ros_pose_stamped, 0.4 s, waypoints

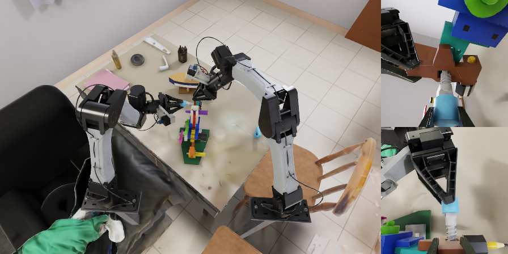R 398 14 146, -9 71 -70, 98 -8 -20, 23. L 392 77 101, 23 -97 -8, -28 1 -96, 24. Camera -189 0 857, 53 3 -85, 5 -100 -1
right_pose: {position: {x: 0.3982, y: 0.0142, z: 0.1462}, orientation: {x: -0.702, y: -0.598, z: -0.213, w: 0.322}}
right_gripper: {position: 0.0233}
left_pose: {position: {x: 0.3917, y: 0.0770, z: 0.1011}, orientation: {x: 0.187, y: -0.712, z: 0.677, w: 0.013}}
left_gripper: {position: 0.0245}

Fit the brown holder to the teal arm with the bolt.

right_pose: {position: {x: 0.3973, y: 0.0156, z: 0.1473}, orientation: {x: -0.700, y: -0.599, z: -0.213, w: 0.324}}
right_gripper: {position: 0.0000}
left_pose: {position: {x: 0.3920, y: 0.0698, z: 0.1042}, orientation: {x: 0.182, y: -0.711, z: 0.679, w: 0.011}}
left_gripper: {position: 0.0000}
